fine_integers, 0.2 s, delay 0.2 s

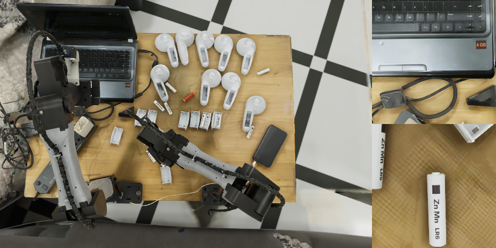R 159 36 57, 21 21 -95, 67 -74 -2, 25. L 277 248 306, 48 2 -88, -1 -100 -2, 93. Camera -17 -50 1263, 20 1 -98, 2 -100 0
15860,3641,5673,-27939,-10648,-4189,2520,27679,24761,30577,-30227,177,-7693,9320

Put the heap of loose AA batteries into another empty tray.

16258,3944,5772,-27875,-10654,-4616,2584,27664,24753,30582,-30233,173,-7693,9320
